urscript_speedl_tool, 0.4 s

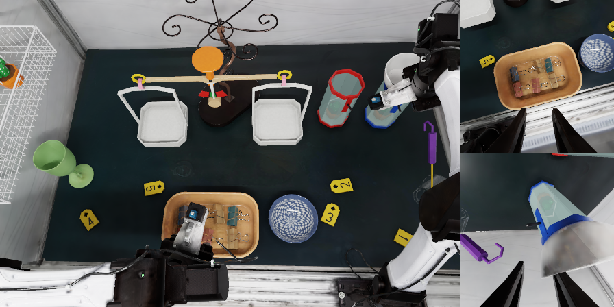R 410 672 423, 36 89 29, -21 -22 95, 40. L -118 708 86, 14 87 48, 96 0 -29, 36. Camera 876, -6 92 39, 100 7 0

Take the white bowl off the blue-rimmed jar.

speedl(in_tool([-0.001, 0.000, 0.026, 0.00, -0.02, 0.00]), a=5) # right
rq_move(139) # right
speedl(in_tool([0.000, 0.000, 0.000, 0.00, 0.00, 0.00]), a=5) # left
rq_move(150) # left
